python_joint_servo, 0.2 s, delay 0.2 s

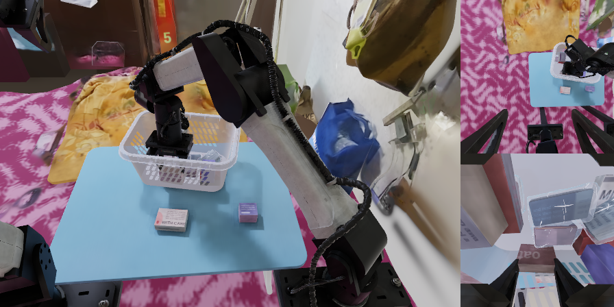R joints 39 147 116 -63 -5 50, 354 69 53, -12 2 -99, -21 -98 0, 53. L joints 11 78 97 -85 6 12, 273 266 404, 43 -3 -90, -3 -100 1, 94. Camera -166 -11 576, 73 -10 -67, -9 -99 5
right.servo_j([0.672, 2.565, 2.021, -1.104, -0.088, 0.880])
right.gripper.move(0.053)
left.servo_j([0.200, 1.357, 1.698, -1.482, 0.112, 0.206])
left.gripper.move(0.094)

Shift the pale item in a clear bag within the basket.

right.servo_j([0.617, 2.551, 2.340, -1.469, -0.039, 0.259])
right.gripper.move(0.051)
